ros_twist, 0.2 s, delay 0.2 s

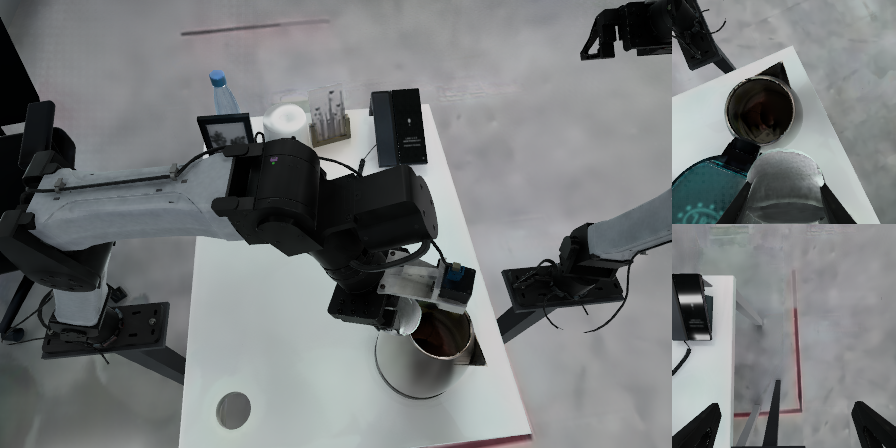R 278 -474 362, 49 0 -87, 0 -100 0, 95. L -92 -55 297, -22 -46 -86, -91 42 1, 45. Camera -242 35 779, 50 -5 -86, -10 -99 0

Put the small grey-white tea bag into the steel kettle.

right_twist: {linear: {x: 0.000, y: 0.000, z: 0.000}, angular: {x: 0.00, y: 0.00, z: 0.00}}
right_gripper: {position: 0.095}
left_twist: {linear: {x: 0.008, y: -0.024, z: -0.020}, angular: {x: 0.01, y: -0.01, z: 0.00}}
left_gripper: {position: 0.040}
